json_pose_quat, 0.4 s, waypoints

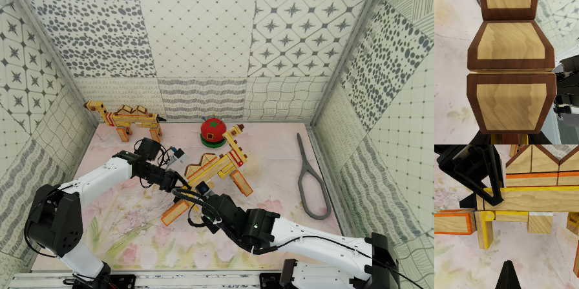R 199 -42 189, 64 43 -64, 64 -76 14, 0. L 269 34 173, -22 -90 -38, -62 -17 76, 31. Camera -107 -68 869, 63 0 -77, -1 -100 0
{"right": {"position": [0.199, -0.042, 0.189], "rotation": [0.086, -0.839, -0.338, -0.417], "gripper": 0.000}, "left": {"position": [0.269, 0.034, 0.173], "rotation": [0.547, 0.759, -0.340, 0.100], "gripper": 0.031}}

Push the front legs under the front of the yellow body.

{"right": {"position": [0.230, -0.108, 0.213], "rotation": [0.020, -0.859, -0.335, -0.387]}, "left": {"position": [0.269, 0.033, 0.175], "rotation": [0.548, 0.756, -0.343, 0.103], "gripper": 0.000}}
